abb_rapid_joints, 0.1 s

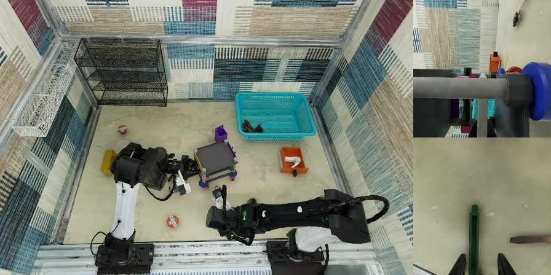R joints 80 80 42 -35 23 50, 112 -49 58, 41 19 -89, 44 -90 1, 31. L joints -20 129 43 84 76 91, 303 24 80, -10 -100 -1, -3 1 -100, 5. Camera -168 33 982, 57 -3 -82, -2 -100 1
T_ROB_R: MoveAbsJ [79.8,80.1,42.2,-35.3,22.7,50.1], vmax, fine, tool0;
T_ROB_R: g_MoveTo 30.9;
T_ROB_L: MoveAbsJ [-19.7,129.4,43.4,84.1,76.1,91.3], vmax, fine, tool0;
T_ROB_L: g_MoveTo 5.0;

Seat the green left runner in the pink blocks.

T_ROB_R: MoveAbsJ [81.2,82.3,43.9,-37.9,22.1,53.3], vmax, fine, tool0;
T_ROB_R: g_MoveTo 31.7;
T_ROB_L: g_MoveTo 0.0;
